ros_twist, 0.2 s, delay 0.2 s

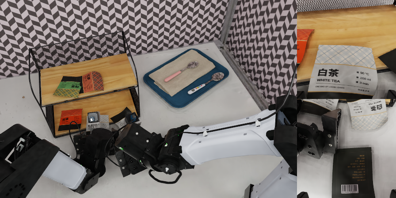R 251 -59 70, 58 19 -79, 23 -97 -7, 91. L 387 38 12, 89 -12 -45, -13 -99 -1, 91. Camera -117 4 745, 63 -17 -76, -26 -96 0

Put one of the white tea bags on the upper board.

right_twist: {linear: {x: -0.003, y: -0.003, z: -0.016}, angular: {x: -0.03, y: 0.03, z: 0.00}}
right_gripper: {position: 0.092}
left_twist: {linear: {x: 0.001, y: -0.002, z: 0.000}, angular: {x: 0.01, y: 0.01, z: 0.00}}
left_gripper: {position: 0.091}
